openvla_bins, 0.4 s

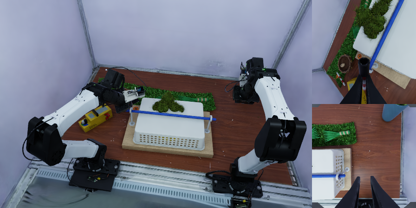R 375 -14 952, 5 34 94, 99 11 -9, 26. L -120 -2 985, 39 18 90, 30 90 -31, 9. Camera 882, 1 -71 -71

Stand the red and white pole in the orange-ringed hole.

128 128 128 128 128 128 72 119 116 178 117 186 76 0
